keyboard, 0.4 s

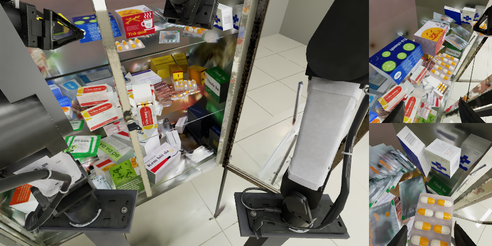R 33 168 516, 28 63 72, 93 0 -37, 55. L -238 153 425, 53 43 73, 82 -3 -58, 65. Camera 482, 0 70 72, 100 0 0

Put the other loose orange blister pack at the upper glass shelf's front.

R> a11 f7 w18 k1 j1 x3
